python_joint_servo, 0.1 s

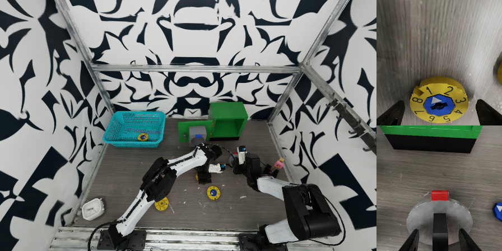R joints 8 90 31 16 -1 0, 372 -254 55, 73 10 -68, 14 -99 0, 50. L joints -51 139 116 -66 0 32, 302 -54 22, 0 -2 -100, -99 -13 0, 89. Camera -60 27 873, 65 0 -76, 2 -100 1
right.servo_j([0.131, 1.567, 0.544, 0.287, -0.011, -0.005])
right.gripper.move(0.050)
left.servo_j([-0.884, 2.429, 2.025, -1.146, 0.008, 0.567])
left.gripper.move(0.089)

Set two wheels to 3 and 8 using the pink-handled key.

right.servo_j([0.132, 1.556, 0.543, 0.253, -0.012, -0.005])
left.servo_j([-0.884, 2.437, 2.031, -1.169, -0.001, 0.558])
